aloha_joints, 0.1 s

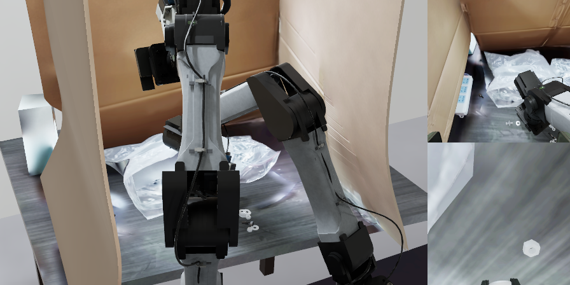R joints 20 122 86 -55 0 77, 367 -16 20, -1 0 -100, -84 -54 1, 17. L joints -23 65 99 -68 -18 -12, 269 90 424, 84 -2 -54, -3 -100 0, 92. Camera -669 438 844, 79 -37 -49, -42 -91 0
[-0.408, 1.133, 1.720, -1.190, -0.321, -0.213, 1.00, 0.350, 2.125, 1.500, -0.958, 0.003, 1.350, 0.19]

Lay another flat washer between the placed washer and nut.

[-0.408, 1.133, 1.720, -1.190, -0.321, -0.213, 1.00, 0.357, 2.127, 1.490, -0.953, 0.001, 1.361, 0.12]
